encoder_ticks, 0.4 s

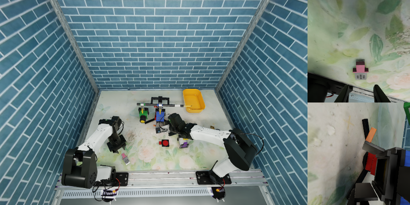R joints 43 90 49 -6 5 -66, 311 -37 84, 56 40 -73, 75 15 65, 6. L joints -7 76 47 -71 9 -41, 151 260 66, -20 -14 -97, 57 -82 0, 37. Camera -127 61 877, 64 -2 -77, -2 -100 1
2539,3069,2610,1980,2109,1294,6,1971,2913,2582,1235,2155,1584,37

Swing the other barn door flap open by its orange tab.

2530,3075,2641,1932,2087,1243,2,1971,2913,2582,1235,2155,1584,37
